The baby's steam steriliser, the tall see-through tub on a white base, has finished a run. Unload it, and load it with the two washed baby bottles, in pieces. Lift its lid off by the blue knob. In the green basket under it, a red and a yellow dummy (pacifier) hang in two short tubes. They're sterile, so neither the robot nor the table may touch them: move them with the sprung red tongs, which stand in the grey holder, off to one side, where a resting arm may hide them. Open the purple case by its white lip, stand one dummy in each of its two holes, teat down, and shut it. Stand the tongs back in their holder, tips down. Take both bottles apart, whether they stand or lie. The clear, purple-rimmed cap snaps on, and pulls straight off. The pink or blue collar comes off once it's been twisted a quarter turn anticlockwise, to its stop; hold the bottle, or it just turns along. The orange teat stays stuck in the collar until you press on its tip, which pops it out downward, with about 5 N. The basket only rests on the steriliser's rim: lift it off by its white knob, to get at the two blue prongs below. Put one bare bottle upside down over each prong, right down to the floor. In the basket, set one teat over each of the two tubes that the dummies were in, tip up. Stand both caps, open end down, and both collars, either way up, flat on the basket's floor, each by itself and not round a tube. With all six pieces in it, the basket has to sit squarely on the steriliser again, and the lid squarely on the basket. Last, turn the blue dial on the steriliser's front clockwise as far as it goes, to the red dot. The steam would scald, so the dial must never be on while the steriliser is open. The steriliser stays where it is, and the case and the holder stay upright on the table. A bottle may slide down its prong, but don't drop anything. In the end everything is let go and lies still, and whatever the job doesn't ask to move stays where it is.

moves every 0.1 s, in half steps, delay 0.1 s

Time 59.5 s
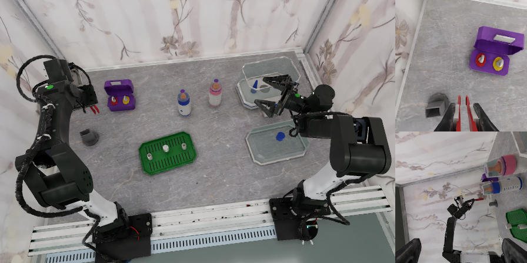C563 R547668372408497540488597481096 L391678370483582554595499531020

L422494418513480507500
L450520443510488506500
L474540466508496502500
L494530490508502502500
L499508503508504502500
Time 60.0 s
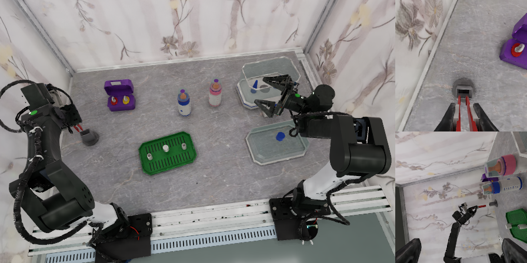C563 R547668372408497540488597481096 L380685357477583551591500542020

L500486512511504503500
L500482512511504503500
L500486509510504501500
L501486506510504501500
L502488503508502502500
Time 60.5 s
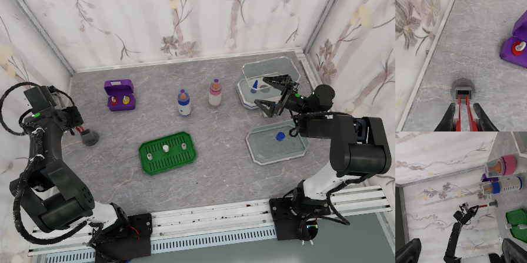C563 R547668372408497540488597481096 L380684358476581554591499541020

L502492499
hold
hold
L499504498
L499504498
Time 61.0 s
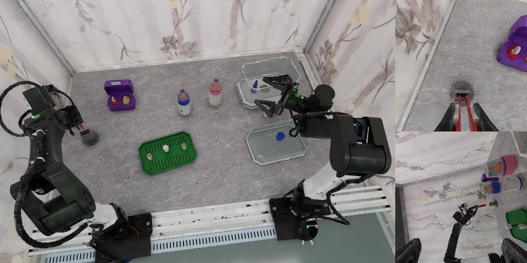C563 R547668372408497540488597481096 L380683358476579556592499540020

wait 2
L498508501
L497514504497502499500
L496516505
L497520506
L497526506495502498500
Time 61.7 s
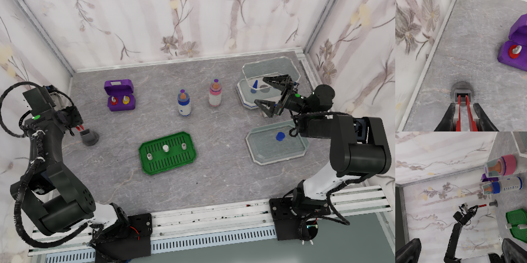C563 R547668372408497540488597481096 L380683358476579557592500540020

L498532505492502498500
L498530505492502498500
L499524503494500497500
L499520503
L499518503
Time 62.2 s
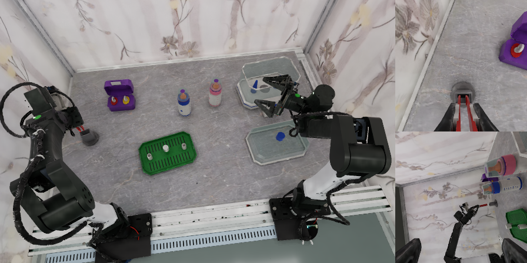C563 R547668372408497540488597481096 L380685359476580556592500539020

L499518503
L499518503
L499516503
L501508502
L501502502
hold
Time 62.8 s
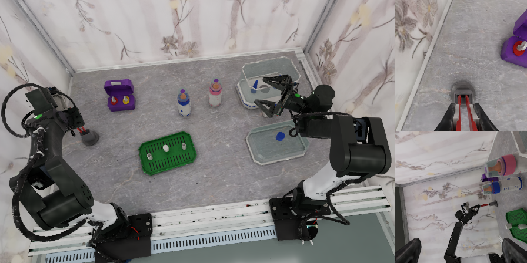C563 R547668372408497540488597481096 L380688359477581554592500539020

hold
L502504499503500501500
L503508496
L503508496
hold
L501494502
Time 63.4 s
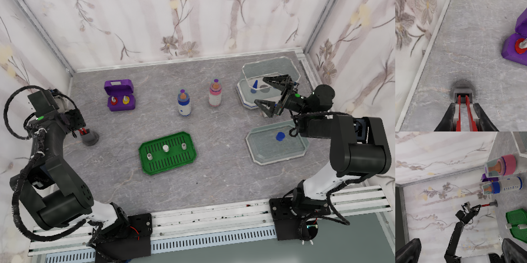C563 R547668372408497540488597481096 L380690358477581554592500539020

L500494500
L502494499
L502496499
L502494499
L502494499
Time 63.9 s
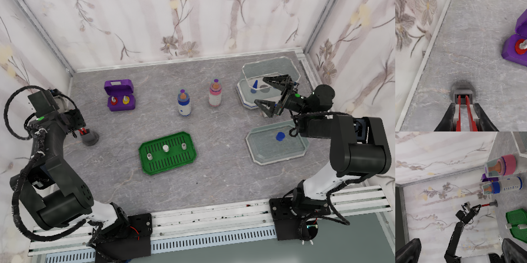C563 R547668372408497540488597481096 L380690359477581554592500539020

L502492499
L500494500
L500494500
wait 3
L500512500499498498500
L500524500495498496500
L500534500493498495500
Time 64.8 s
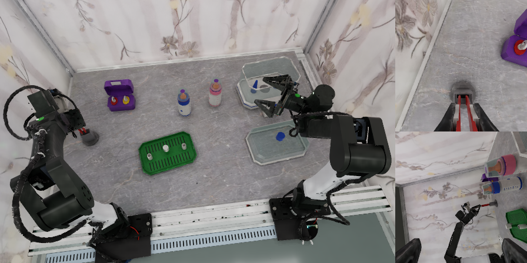C563 R547668372408497540488597481096 L380689358477580555592499539020

L499542503490500494500
L497554506494500497500
L496558509499500498500
L496548509
L497538506
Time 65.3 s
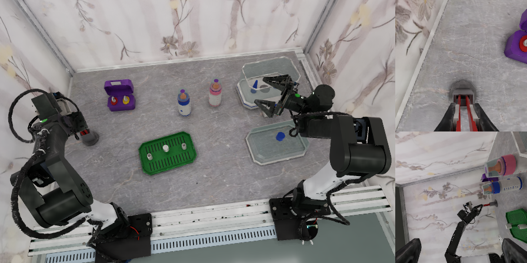C563 R547668372408497540488597481096 L380695358478581554592499539020

L497532506
L499536503
L500536500
L500536500
L500538500
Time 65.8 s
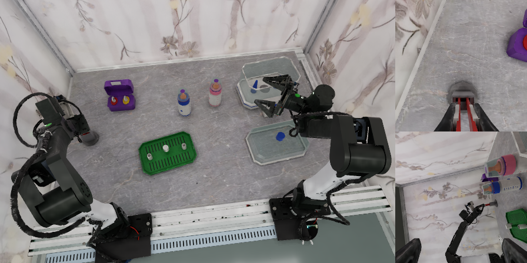C563 R547668372408497540488597481096 L380698358477580555592499539020

L500536500
L500532500
L500526500
L500524500
L500524500
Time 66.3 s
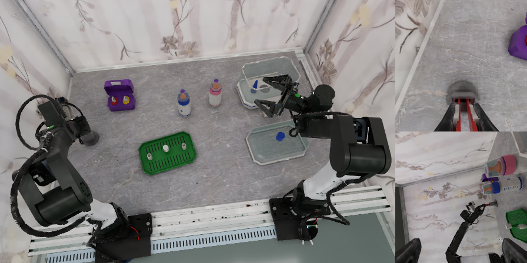C563 R547668372408497540488597481096 L380700358477580556592499539020

L499524498495498498500
L501524497494498497500
L501522497
L499514498
L499506498
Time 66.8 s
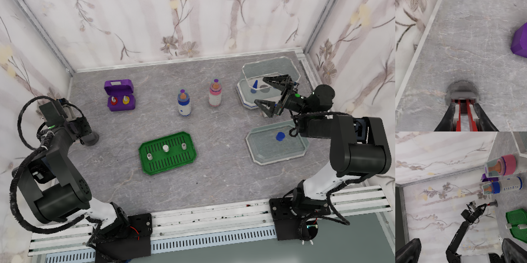C563 R547668372408497540488597481096 L380702358478581554592499540020

hold
hold
hold
L499502498498500501526
L499502498498500501526
L499502498500500500514
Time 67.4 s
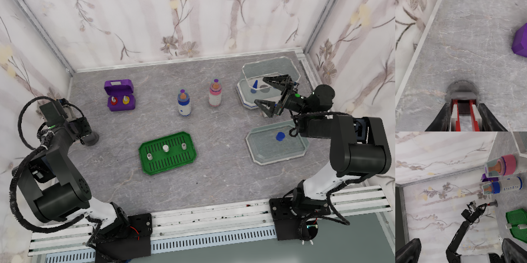C563 R547668372408497540488597481096 L380703358477581554592499540045

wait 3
L507476484
L515452469
L526428449498500501500
L533410436498500501500
L562424426496498497500
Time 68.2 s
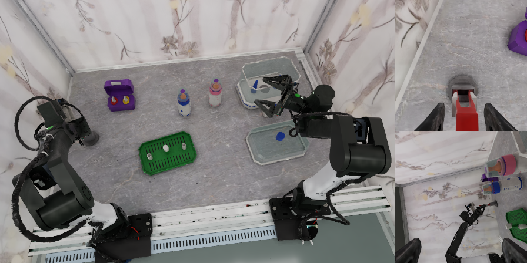C563 R547668372408497540488597481096 L383695354477580555592499540045

L588446423493494495500
L614462434494494494500
L630472445495494496500
L625480489498502497460
L616484527499508498460
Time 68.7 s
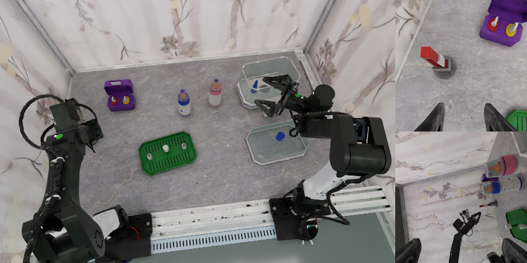C563 R547668372408497540488597481096 L405684346480580557593498536024

L587488573502510499476
L562480610505510502500
L545470633511510503500
L541462642515514503500
L545460642517518502500
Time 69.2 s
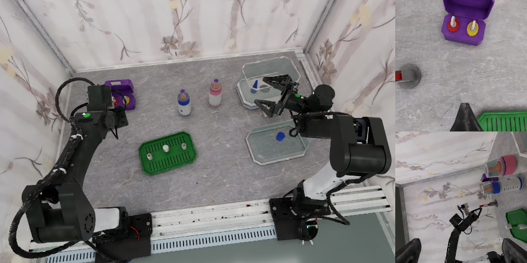C563 R547668372408497540488597481096 L421687364487582555597499525000

L551462643517520502500
L551464643515524503500
L554468644514526501500
L514474639513526502500
L478480632513524502500
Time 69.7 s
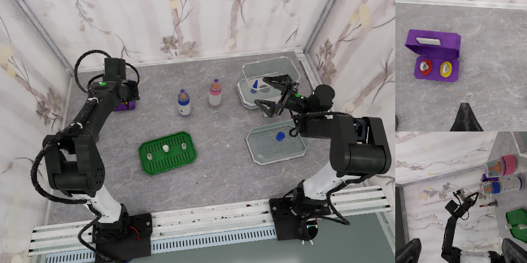C563 R547668372408497540488597481096 L429686393493579561599499513000

L436488603510518501500
L401494576508510502500
L399494552507506501500
L414492544507504501500
L450496546507506501500
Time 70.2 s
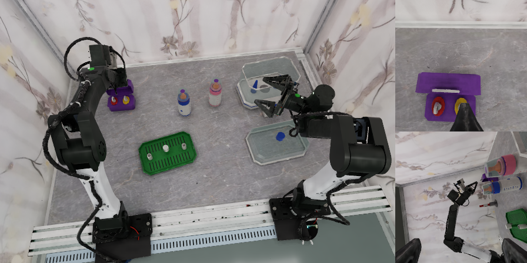C563 R547668372408497540488597481096 L411689407494578562599499511000

L473500550507508501500
L492506548507508501500
L498508545506508499500
L499506535507506501500
L499500531509504500500
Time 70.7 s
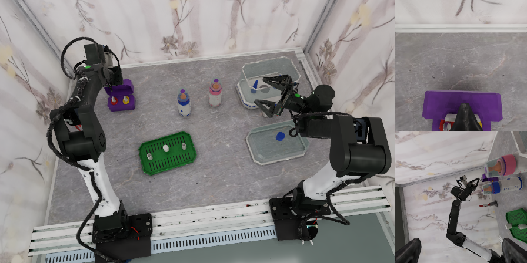C563 R547668372408497540488597481096 L408695414495579562600499509000

L498498522509504500500
L499498519509504500500
L500498516507504501500
L500498512504504500500
L500500509
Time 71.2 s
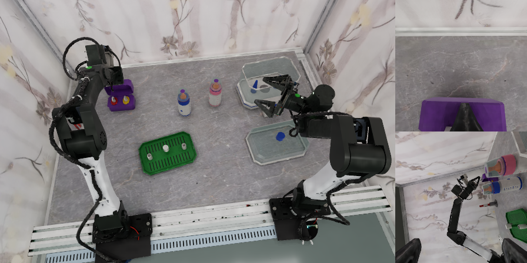C563 R547668372408497540488597481096 L408696416495577563600500509000

L502498508
L502496508
L502494508
L499494507
L499492507
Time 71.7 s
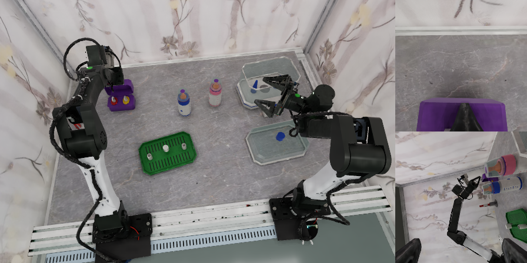C563 R547668372408497540488597481096 L408697416496577563600499508000

L498492505
L497490506
L496492505
L497492504
L497496502
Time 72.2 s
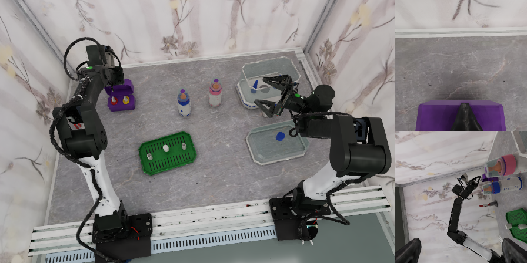C563 R547668372408497540488597481096 L408696417496577564600499507000

hold
hold
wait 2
L498498476
L495496455
L498494435503498501500
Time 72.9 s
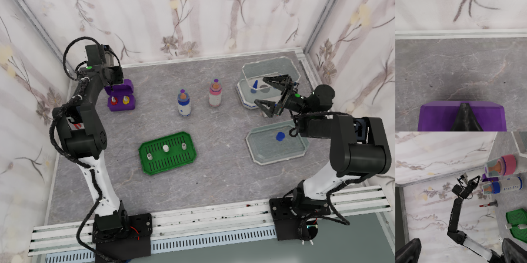C563 R547668372408497540488597481096 L408697416496576565600499507000

L502484421
L502490418
L503498423
L504508429
L505516431504500503500
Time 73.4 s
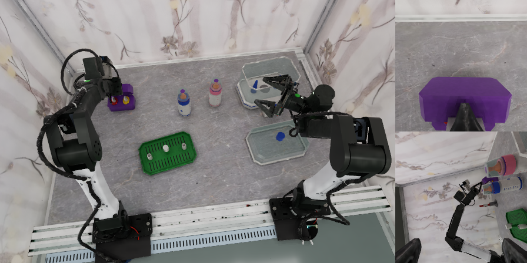C563 R547668372408497540488597481096 L408699402496576564600499508000

L505530435503500501500
L506542437500500500500
L506528458
L505512476
L504470495503502501500
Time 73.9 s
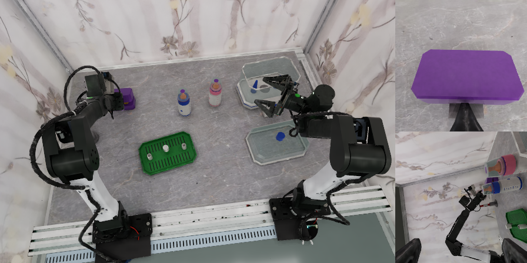C563 R547668372408497540488597481096 L409707392496578563600499508000

L504444503500502500500
L506428527503502501500
L506420547505502502500
L505458554
L508512546
